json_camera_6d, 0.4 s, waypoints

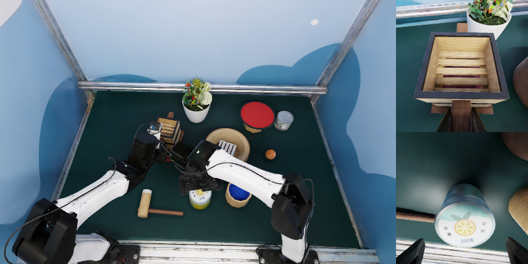R 7 200 809, -1 56 83, 99 -12 10, 94. L -145 44 880, 19 -36 91, 97 19 -13, 20. Camera 901, 1 -56 -83
{"right": {"position": [0.007, 0.200, 0.809], "rotation": [-0.153, -0.821, 0.550, 0.988, -0.120, 0.097], "gripper": 0.094}, "left": {"position": [-0.145, 0.044, 0.880], "rotation": [0.129, -0.915, -0.383, 0.973, 0.191, -0.129], "gripper": 0.020}}

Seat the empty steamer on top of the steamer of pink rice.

{"right": {"position": [0.008, 0.217, 0.832], "rotation": [-0.147, -0.819, 0.555, 0.989, -0.117, 0.091], "gripper": 0.094}, "left": {"position": [-0.145, 0.044, 0.883], "rotation": [0.132, -0.912, -0.388, 0.972, 0.195, -0.128], "gripper": 0.000}}
